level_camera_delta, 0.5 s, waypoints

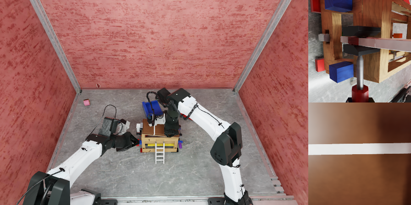R 82 730 428, -8 100 1, -2 -1 100, 82. L -80 759 364, 68 68 28, 70 -71 2, 14. Camera 885, 1 77 64, 100 -1 0

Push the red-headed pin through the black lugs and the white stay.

R500500500500500500459 L499504504499500501486
